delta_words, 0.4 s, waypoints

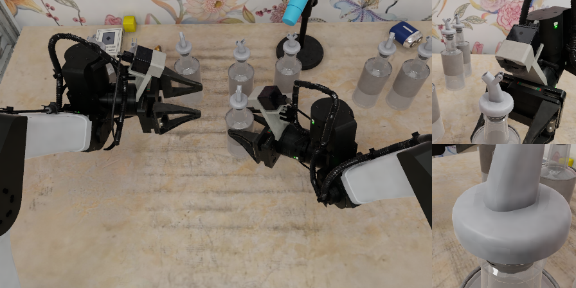R 22 615 423, -83 20 53, 54 0 84, 53. L -60 538 421, 100 2 -3, -3 -2 -100, 55. Camera 705, -4 85 52, 100 4 0

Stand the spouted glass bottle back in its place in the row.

R right 124 up 34 away 33 tipaway 2 cw 34 tipleft 1 close 18 L right 0 tipaway 0 open 1
